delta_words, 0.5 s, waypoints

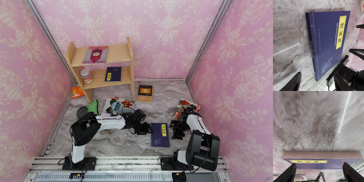R 248 838 310, -35 94 3, -5 1 -100, 77. L 82 842 309, 68 72 -14, 72 -69 -10, 59. Camera 885, 0 77 64, 100 0 0

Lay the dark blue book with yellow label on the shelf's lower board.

R up 2 near 3 tipnear 1 cw 1 tipleft 1 L right 5 up 5 away 7 tipaway 1 ccw 1 tipright 1 open 1
